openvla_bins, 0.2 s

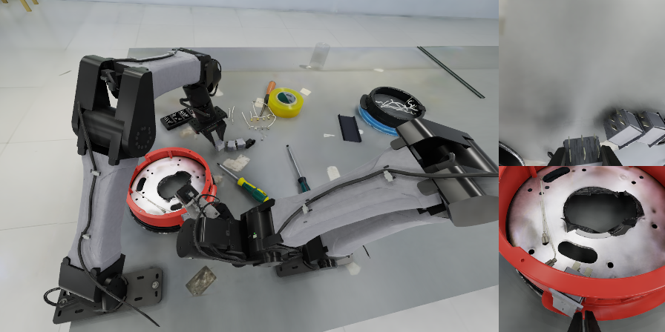R -126 126 505, -61 -8 79, 67 -58 46, 4. L -105 -83 671, 19 64 74, 80 -54 27, 27. Camera 555, 9 -57 -81

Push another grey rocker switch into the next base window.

148 115 122 116 118 121 10 118 116 104 165 131 106 44
